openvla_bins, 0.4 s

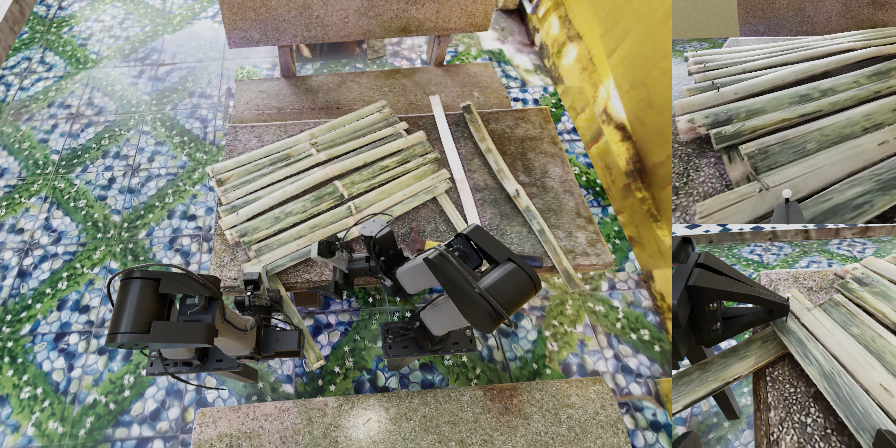R -50 105 846, -92 13 38, 6 -88 46, 92. L -170 113 854, -2 -80 60, 100 -2 1, 1. Camera 856, 0 -46 -89

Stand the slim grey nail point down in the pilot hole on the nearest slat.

128 128 128 128 128 128 255 128 128 128 128 128 128 0
